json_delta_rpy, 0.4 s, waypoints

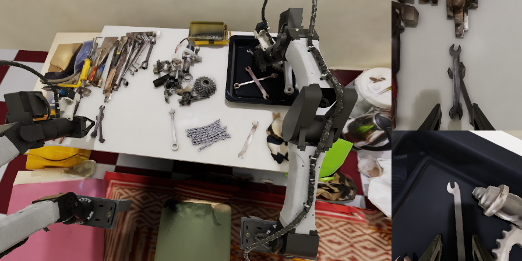R 622 -239 18, 45 26 -85, 49 -87 -2, 38. L 279 355 60, 49 -1 -87, 0 -100 1, 39. Camera 102 -84 618, 32 9 -94, 12 -99 -6

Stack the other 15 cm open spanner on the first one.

{"right": {"position": {"x": -57.5, "y": -4.6, "z": 80.9}, "rotation": {"roll": -2.1, "pitch": 2.4, "yaw": 2.0}}, "left": {"position": {"x": 0.1, "y": -0.3, "z": 0.0}, "rotation": {"roll": -0.1, "pitch": -0.1, "yaw": 0.0}}}
